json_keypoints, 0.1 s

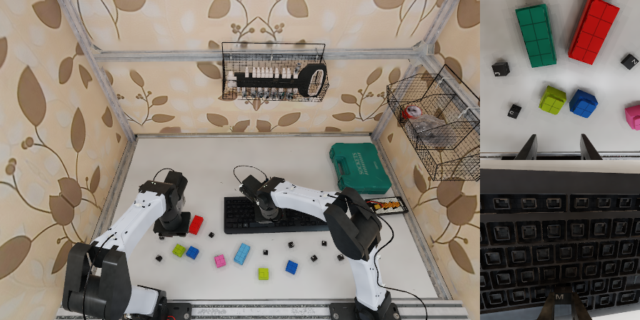R 312 -51 32, 21 -14 -97, 1 -99 15, 14. L 218 262 103, -2 0 -100, -1 -100 0, 36. Camera -123 52 905, 63 1 -78, 0 -100 -1
{"right": {"points": [286.2, -33.9, 147.7, 311.5, -34.1, 29.2, 311.8, -67.9, 34.2]}, "left": {"points": [220.4, 261.8, 223.4, 218.2, 234.1, 103.3, 218.5, 290.5, 103.5]}}

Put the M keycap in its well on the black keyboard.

{"right": {"points": [284.4, -34.0, 145.3, 309.6, -37.3, 27.2, 309.7, -65.2, 31.4]}, "left": {"points": [220.2, 261.8, 223.6, 218.0, 234.4, 103.5, 218.4, 290.3, 103.7]}}
